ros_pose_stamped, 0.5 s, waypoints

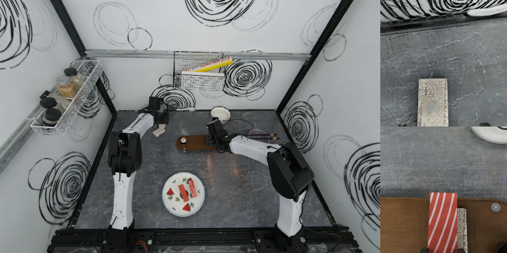R 461 -71 78, 66 7 -75, 7 -100 -3, 24. L 609 218 78, 65 -10 -76, -14 -99 1, 58. Camera -57 67 800, 64 -2 -77, -1 -100 1
right_pose: {position: {x: 0.4612, y: -0.0714, z: 0.0780}, orientation: {x: -0.934, y: -0.025, z: -0.355, w: 0.028}}
right_gripper: {position: 0.0236}
left_pose: {position: {x: 0.6092, y: 0.2181, z: 0.0782}, orientation: {x: 0.935, y: -0.061, z: 0.347, w: 0.030}}
left_gripper: {position: 0.0575}

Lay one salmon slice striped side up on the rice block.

right_pose: {position: {x: 0.4552, y: -0.0773, z: 0.0680}, orientation: {x: -0.939, y: -0.027, z: -0.342, w: 0.012}}
right_gripper: {position: 0.0131}
left_pose: {position: {x: 0.6073, y: 0.2261, z: 0.0742}, orientation: {x: 0.938, y: -0.061, z: 0.340, w: 0.020}}
left_gripper: {position: 0.0581}
